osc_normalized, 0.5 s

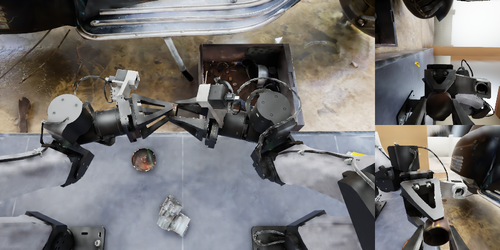R 248 0 354, 22 97 -1, 97 -22 -1, 31. L 251 22 353, 24 -97 -1, 2 -1 100, 32. Camera 8 -16 884, 37 -1 -93, 0 -100 1

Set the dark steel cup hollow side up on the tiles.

[0.000, 0.000, 0.000, 0.000, 0.000, 0.000, 0.53, 0.000, 0.000, 0.000, 0.000, 0.000, 0.000, -0.12]
